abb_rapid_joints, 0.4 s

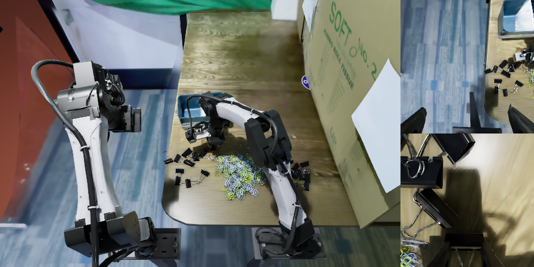R joints 29 135 108 -61 -7 -72, 388 13 15, -4 13 -99, 98 20 -1, 31. L joints 13 76 99 -85 5 11, 267 280 321, 48 3 -88, 3 -100 -2, 92. Camera -149 42 866, 57 2 -82, 0 -100 -2
T_ROB_R: MoveAbsJ [29.4,134.9,107.5,-61.4,-7.3,-71.9], vmax, fine, tool0;
T_ROB_R: g_MoveTo 31.4;
T_ROB_L: MoveAbsJ [13.4,76.1,98.8,-85.1,5.4,11.0], vmax, fine, tool0;
T_ROB_L: g_MoveTo 91.8;

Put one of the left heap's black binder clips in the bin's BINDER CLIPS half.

T_ROB_R: MoveAbsJ [28.6,125.1,110.6,-61.0,-7.7,-71.7], vmax, fine, tool0;
T_ROB_R: g_MoveTo 16.3;
